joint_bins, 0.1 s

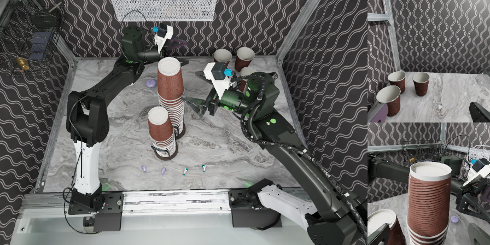R joints 27 63 57 1 -36 -4, 284 -60 373, 47 88 -8, 88 -47 1, 89. L joints -21 130 110 22 68 -2, 493 -43 296, 5 -100 -1, -100 -5 3, 89. Camera -46 -25 830, 43 -1 -90, -2 -100 0

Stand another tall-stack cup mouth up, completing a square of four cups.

136 139 134 133 135 128 255 128 128 128 128 128 128 255
